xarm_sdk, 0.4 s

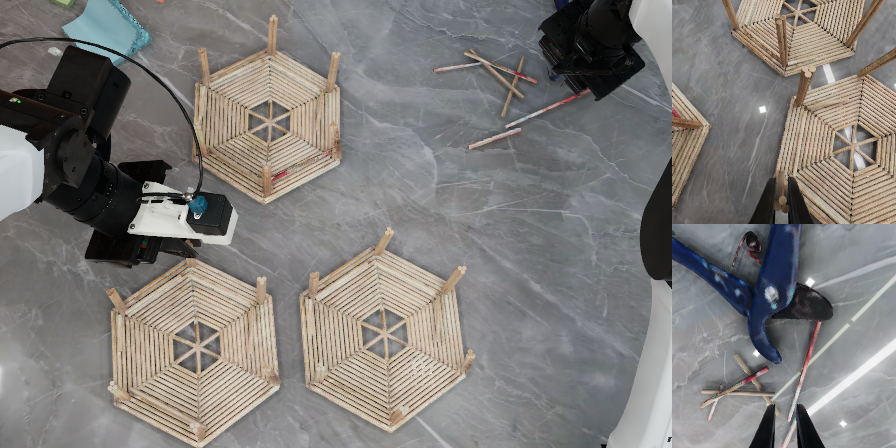R 486 -316 62, 17 2 -99, -80 -59 -15, 17. L 274 102 80, -14 -57 -81, -96 26 -2, 10. Camera 0 2 875, 35 -6 -94, -2 -100 5
right.set_servo_cartesian([485.5, -316.4, 61.9, -171.4, -4.8, -54.4])
right.set_gripper_position(151)
left.set_servo_cartesian([273.8, 102.2, 80.0, -178.6, -36.0, -106.0])
left.set_gripper_position(87)

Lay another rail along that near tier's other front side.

right.set_servo_cartesian([495.4, -303.5, 78.4, -170.9, -9.4, -32.3])
right.set_gripper_position(152)
left.set_servo_cartesian([273.8, 102.4, 79.8, -178.7, -36.0, -106.0])
left.set_gripper_position(61)
